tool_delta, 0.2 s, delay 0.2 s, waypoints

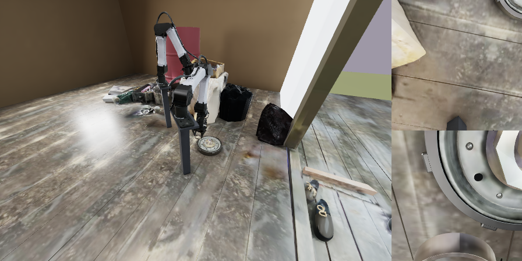R 21 653 849, -8 100 -4, 88 5 -48, 55. L -29 390 1120, 20 98 -5, -26 0 -97, 40. Camera 789, 0 58 82, 100 0 0

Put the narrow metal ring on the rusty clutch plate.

R535534482506505521460 L501501499500500499501
